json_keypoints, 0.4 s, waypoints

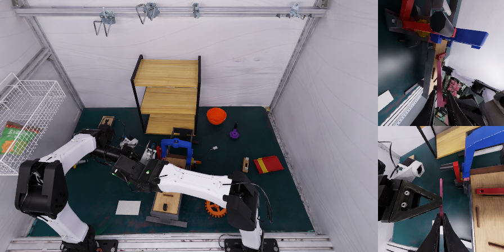R 241 107 189, 64 24 -73, -10 -92 -38, 6. L 276 124 169, -10 -90 -42, 12 -43 89, 21. Camera -139 -67 873, 66 0 -75, -1 -100 0
{"right": {"points": [164.3, 78.5, 276.3, 242.4, 119.3, 193.8, 239.9, 95.1, 183.6]}, "left": {"points": [288.2, 232.0, 220.2, 278.1, 115.1, 187.5, 273.3, 132.9, 151.0]}}

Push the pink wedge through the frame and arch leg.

{"right": {"points": [163.2, 75.8, 274.5, 242.3, 109.6, 190.2, 240.2, 91.1, 183.1]}, "left": {"points": [291.1, 267.6, 235.0, 280.0, 150.8, 202.4, 275.4, 168.8, 165.6]}}
